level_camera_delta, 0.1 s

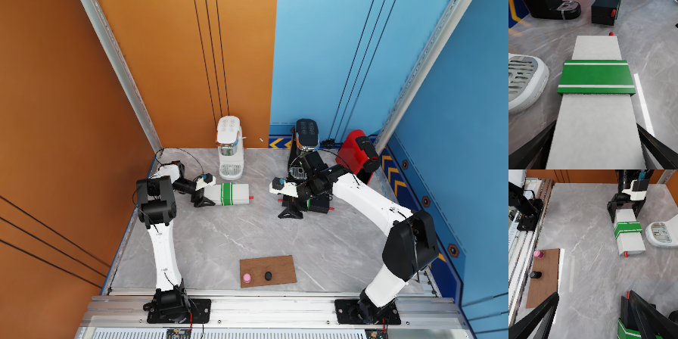R 92 698 427, -69 72 1, 1 -1 100, 94. L -188 854 571, 80 60 6, 6 2 -100, 94. Camera 877, 0 76 64, 100 0 0

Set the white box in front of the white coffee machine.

R500500500500500500501 L487464495499500501501
